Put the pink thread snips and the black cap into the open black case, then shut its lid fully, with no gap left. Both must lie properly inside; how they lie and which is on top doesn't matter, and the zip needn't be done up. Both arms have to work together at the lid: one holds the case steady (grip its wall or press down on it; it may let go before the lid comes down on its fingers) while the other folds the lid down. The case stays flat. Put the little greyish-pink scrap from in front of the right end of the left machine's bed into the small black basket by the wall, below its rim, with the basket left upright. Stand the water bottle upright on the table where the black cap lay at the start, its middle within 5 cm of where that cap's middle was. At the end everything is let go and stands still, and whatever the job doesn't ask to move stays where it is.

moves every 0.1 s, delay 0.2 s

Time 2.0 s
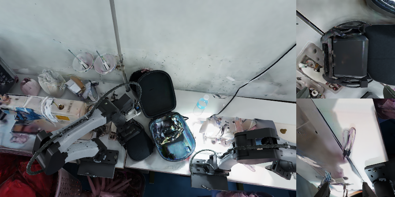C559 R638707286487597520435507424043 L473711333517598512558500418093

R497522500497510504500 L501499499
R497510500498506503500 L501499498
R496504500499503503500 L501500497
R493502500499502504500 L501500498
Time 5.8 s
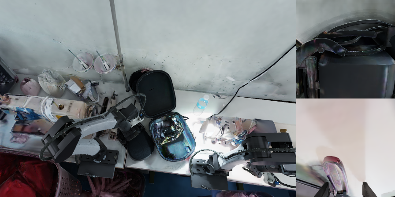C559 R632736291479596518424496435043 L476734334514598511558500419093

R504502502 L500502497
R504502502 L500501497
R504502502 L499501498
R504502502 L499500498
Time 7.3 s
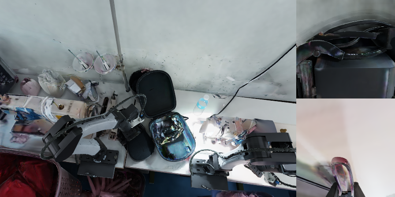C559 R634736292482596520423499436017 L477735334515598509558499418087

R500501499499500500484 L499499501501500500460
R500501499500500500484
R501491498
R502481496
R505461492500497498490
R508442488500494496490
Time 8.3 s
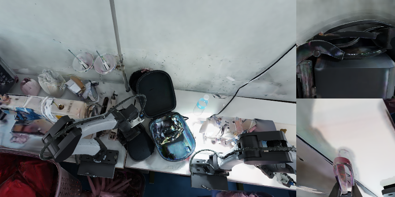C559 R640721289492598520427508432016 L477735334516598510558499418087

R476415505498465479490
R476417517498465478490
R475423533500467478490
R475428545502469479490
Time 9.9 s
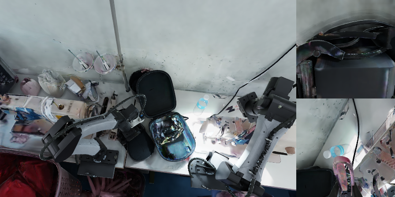C559 R591657338499586551544546423016 L476735334516598510557499418087

R438524511483499507490
R439530507482500505490
R443537503482502501490
R446542504483503499490
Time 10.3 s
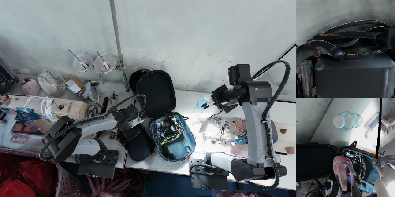C559 R567666344483594531551535421016 L476735334516598510557499418087

R449548503485505497490
R451551503487505497490
R456555501489505496490
R459558500491505496490
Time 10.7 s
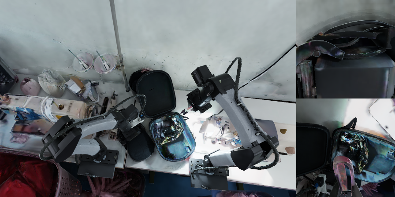C559 R547683344484598509554517418016 L476735334516598510557499418087

R464563498492505497490
R468566496493505498490
R476563497495505499490
R481560497497505500490
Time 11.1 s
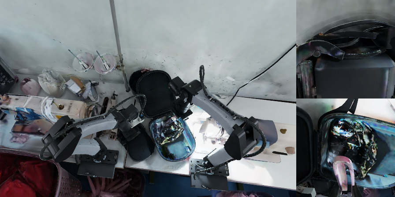C559 R535705341490599496554501416016 L476735334516598510557499418087

R487545501500504501490
R491533504501503502490
R493521506502502502490
R496517505
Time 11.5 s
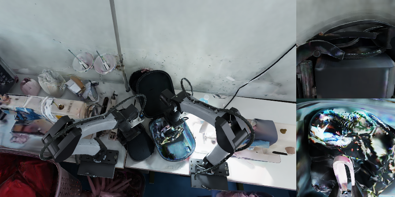C559 R532724339492599491551496414016 L476735334516598510557499418087

R499510503
R500505502
hold
R502499500
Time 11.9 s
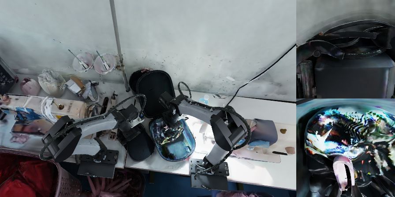C559 R530728340489599493550499413016 L476735334516598510557499418087

R503499498
R503499498
R503499498
R503499498
R503499498
R502499499
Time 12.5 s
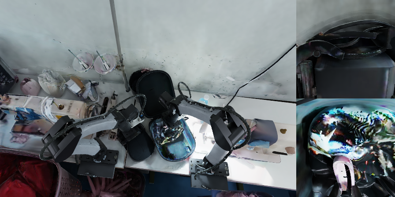C559 R530728340489599493550499413016 L476735334516598510557499418087

R501499500
hold
R500499502
R500499502
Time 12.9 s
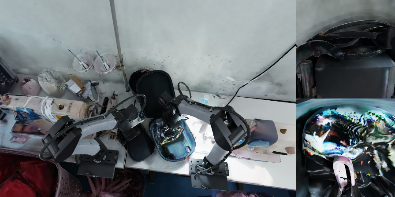C559 R531728340490599492550498413016 L476735334516598510557499418087

R500499502501500500520
R500499502501500500520
R500499502501500500517
hold
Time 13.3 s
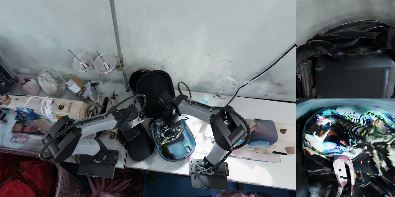C559 R531728340491599492550498413034 L476735334516598510557499418087

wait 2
R500489500503500501500 L500497500500504500490
R500479499506500501500 L500493500500509500490
R502460490509486501500 L501487500500512500490
R503444482512472502500 L501482500500514500490
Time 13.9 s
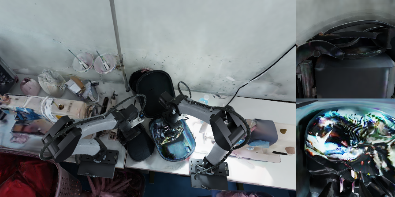C559 R531728340491599493550498413035 L476735334516598510557499418087

R510448462514457500500 L500466498500511499490
R518460444514448498500 L500452497500508498490
R527476430513443494500 L501443486500507496490
R534486427512442491500 L499445474499508497490
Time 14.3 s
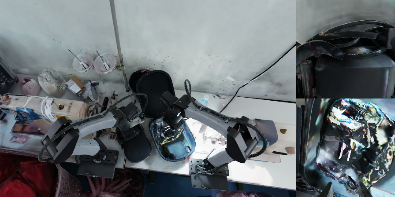C559 R530710331487599506575514436035 L475727333513599508547501412087

R537487432513442489500 L518460474497509499490
R538484436514442488500 L538472482495508501490
R539482443515444487500 L557483496496504500490
R540483449516445486500 L566489505
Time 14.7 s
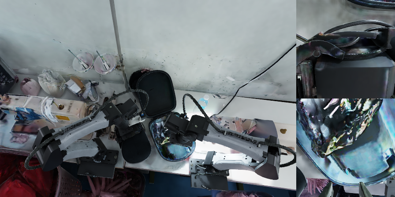C559 R536704308487599511598514487035 L478713329517598509538502408087

R536486464517448485500 L569493510500498496490
R528486477517449486500 L573491515502497493490
R517490493515450487500 L575492523502497493490
R510494503512448487500 L574494526502496493490
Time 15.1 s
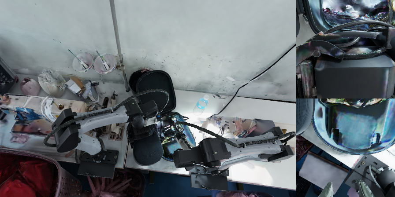C559 R547698287490598518583498556035 L498711329511599504533500406087

R505497506510445486500 L574493527502496493490
R502498505508441486500 L573492526502496493490
R500499503507438486500 L559503519501497494490
R499499502506437486500 L543515512500497495490
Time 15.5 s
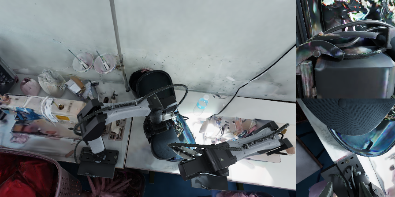C559 R550697287492597523550484585035 L517712335512599505535501406087

R499499501506436486500 L522522504499498497490
R499499501506436485500 L515521501500499497490
R499499501506436485500 L513519501501499495490
R499499501506436485500 L512520500501499495490
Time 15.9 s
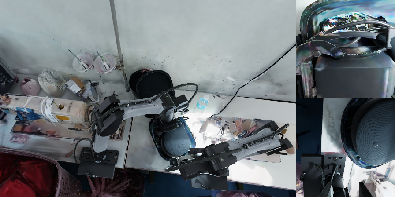C559 R551697287492597524483475595035 L527717339512599505537501407087

R499499500506436485500 L512521501500499495490
R499499500505436485500 L513521502500499495490
R499500499503453489500 L513514502500500495490
R499500499502470494500 L512508501500500495490
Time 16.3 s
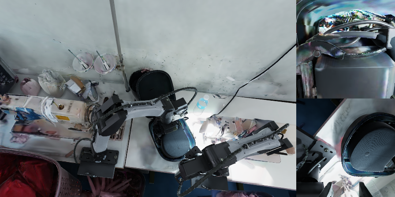C559 R551696288492596525435476572035 L527722339512599506537501407087

R499500499500485497500 L511505501500500495490
R499500499499492499500 L510505501500500496490
R500500498499496500500 L509505500500500496490
L509504500500500496490
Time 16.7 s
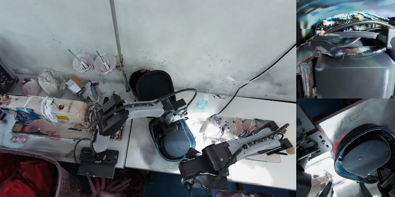C559 R551696289492596526414480547035 L528724339513599506537501407086

R499500498 L508504500
L506503500
L504502500
R499500498
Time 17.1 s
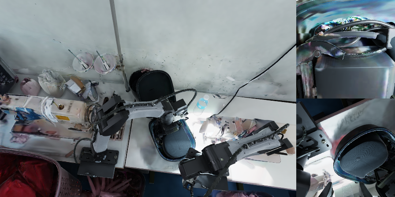C559 R551696289492596526413481546035 L530725339516599506537500407086

R499500498
hold
hold
hold
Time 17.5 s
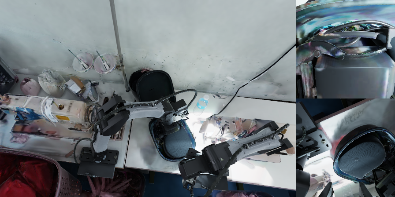C559 R551696289492596526413480545035 L531725339517598506537499407086

R500501501500496499521 L499500500500499501514
R499502502500493498521 L499500500500499501507
R499505504501486496511 L499491500500500501507
R499508505502480494500 L499482500
R499512506503475493500 L499468501
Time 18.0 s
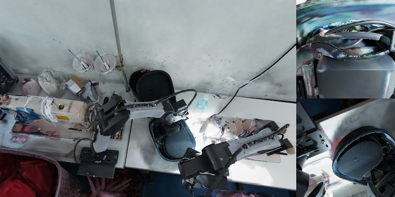C559 R550696289491596525411481542055 L531726339517598506538499408092

R500514507503471492500 L499457502500500500500
R499516508503469492500 L491441508501498496500
R498517508503468492500 L480429513502495493500
R498521507504467491500 L462425522502491489500
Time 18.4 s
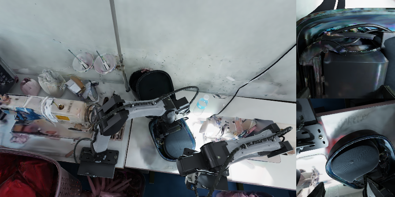C559 R549699291491596525403486520055 L533718340518598506538499408092

R498523506504467491500 L451425534502487484500
R498530506503468491500 L446429537504485481500
R498535507503469492500 L444437532505486481500
R498537505502475494500 L447445528506488480500
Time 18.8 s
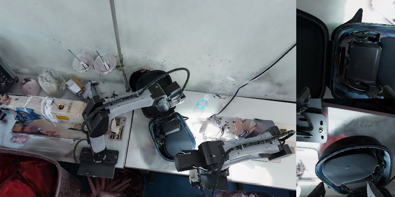C559 R549705294492596525400493494055 L524699349530595513549496413092

R497535503501481497500 L449447529508488478500
R496526501501488499500 L448460538504491476500
R497519501500493500500 L449471544500495474500
R498514500500496500500 L451484550498499471500
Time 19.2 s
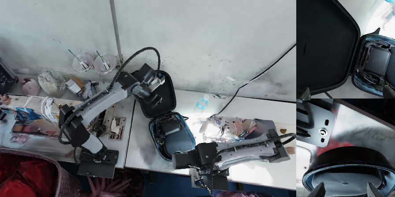C559 R549716296493596525404500471055 L504681363546584527566487426092

R500513500 L456492548499503469500
R503513501 L486503538501507473500
R504513501 L513511530504510478500
R504510501 L533511517506511485500
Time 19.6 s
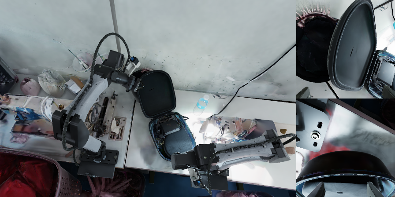C559 R547719295490596525405498469055 L484681382562572531571466438092

R505508501 L534507513507508490500
R505506501 L524497509507505493500
R506505501 L514492506506503495500
R506506501501499497500 L505491504505502496500
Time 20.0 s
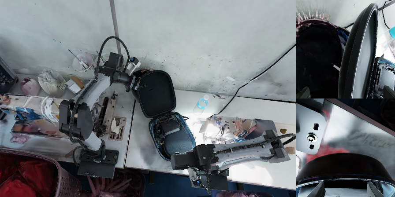C559 R547720295489596525405497468055 L493688386571566526562460433092

R507506501501499497500 L503493501503502497500
R506504501 L502494500502503497500
R503502501 L501495499502503498500
R502501501 L501495498502502498500
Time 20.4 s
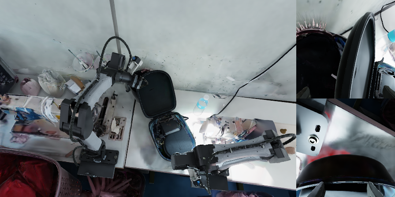C559 R548721296490596525405499468055 L494687387572564528562461432092

R502501501 L502496499502502499500
R502501500 L501497499
R502501500 L500498499
R502501500 L500498499
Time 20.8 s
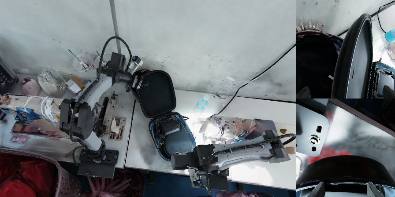C559 R548721296490596525405499468055 L495686387573563527560460431092

R502501501 L499498499
R502501501
R502501500
R502501500
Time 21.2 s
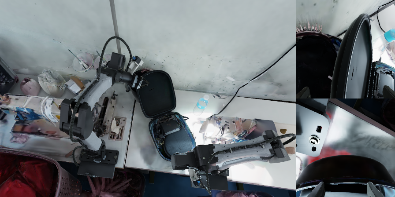C559 R548721296490596525405498468055 L495686387573562527559460430092

hold
R502501500
hold
R502501501
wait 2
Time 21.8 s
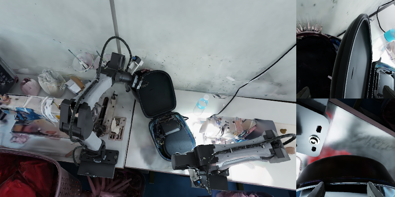C559 R548721296490596525405498468055 L495686387574562527559461429092

R502502500
R502504500
R502504501
R502504501
R502504501
R502504500
R502504500
R502504500
R502504501
R502504501
R502504500
R502504500
R502504500
R502504501
R502504501
R502504500 L503493492500500500461
R502504500 L506486484500500499461
R502504500 L512475467506504501479
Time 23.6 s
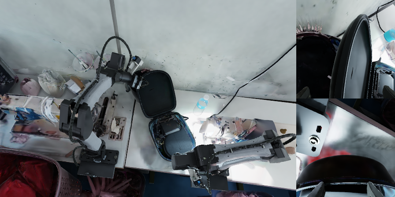C559 R548721295490596525405498468055 L495686387574562527559461430083

R502504501 L517467454512508503500
R502504501 L522468442518513503500
R502504500 L524475436522516503500
R502504500 L524488434525517502500
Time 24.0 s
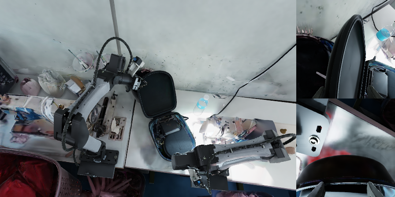C559 R548721295490596525405498468055 L497677378574560530557468424054

R502504500 L525495437528516500500
R502504501 L526502440530516499500
R502504501 L527502444532516497500
R502504500 L527506448533516497500
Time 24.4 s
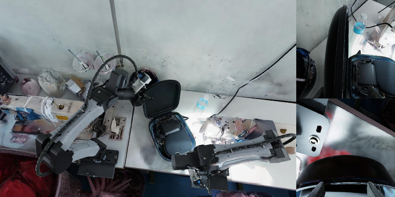C559 R548721295490596525405498468055 L505673351581551529537492408054

R502504500 L528507452534516496500
R502504500 L527512456534516496500
R502504501 L526515460534517495500
R502504501 L525518464534517496500
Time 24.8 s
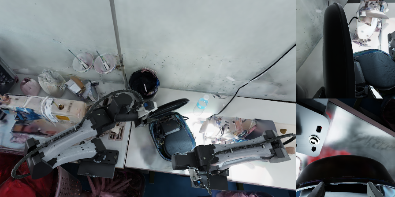C559 R548721295490596525405498468055 L511679332588542522517516403054

R502504500 L524519466534517497500
R504495497 L523519469533517499500
R507486493 L523519472532516501500
R511472488 L521521477530515502500
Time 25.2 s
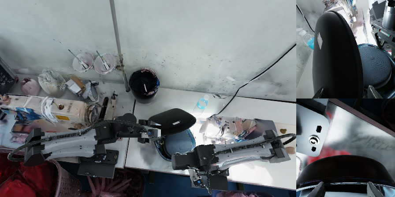C559 R548721295490596525405498467055 L517690317592538512493544410054

R509458485 L519522480529514502500
R506446490499503504500 L515523485528513502500
R508442497499505503500 L514520486526513501500
R511447503499505501500 L513519489525513500500
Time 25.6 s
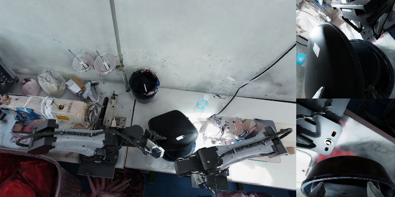C559 R551715292493597525407502464055 L521702308589545504472563428054

R511451504500503500500 L513520490523513501500
R509468503 L501513484518510499500
R505481502 L491506477513507497500
R502490501 L479495473508503495500
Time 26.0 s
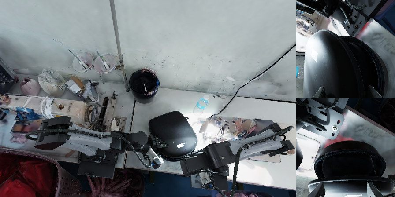C559 R554699292491596525406500466055 L523714303586551501456575451054

R498492500 L472488475504499495500
R495492499499501504500 L470484482502496496500
R494492499499501504500 L468489488501494500500
R494492499499501504500 L477501499501493504500
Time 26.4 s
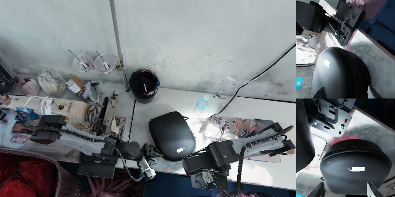C559 R556698292494597525406503467055 L515709291590544496459582460054

R495494499499501503500 L486509506501492506500
R497497500 L495511510501493506500
L498508507500494504500
L500503504500496502500
